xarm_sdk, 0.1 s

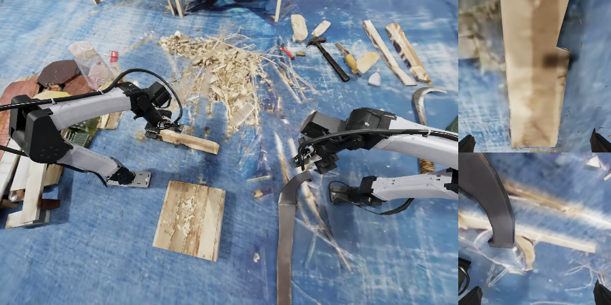R 109 -259 153, 2 5 -100, 87 49 4, 92. L 224 349 75, 0 2 -100, -98 17 1, 92. Camera -90 4 730, 33 6 -94, 8 -100 -3
right.set_servo_cartesian([109.1, -259.0, 152.8, 177.8, -1.8, 119.3])
right.set_gripper_position(850)
left.set_servo_cartesian([224.4, 349.4, 75.0, 179.7, 0.9, -100.0])
left.set_gripper_position(850)

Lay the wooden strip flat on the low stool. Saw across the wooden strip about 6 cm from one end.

right.set_servo_cartesian([73.4, -253.0, 137.1, 179.1, 0.4, 134.4])
left.set_servo_cartesian([221.0, 347.0, 70.2, 179.2, 0.4, -101.2])
